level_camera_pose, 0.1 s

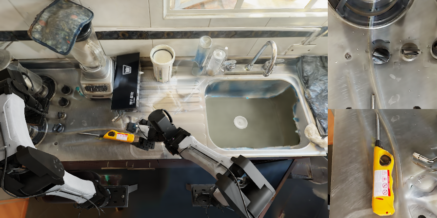R -119 738 170, -81 58 10, 14 3 99, 70. L -480 676 229, -23 97 1, 6 1 100, 55. Camera 841, 0 93 37, 100 0 0
R470685293419558510514503599070 L380669307477597501506501600055

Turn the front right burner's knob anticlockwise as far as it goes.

R470680293418556511514501599070 L380669307477597501506501600056
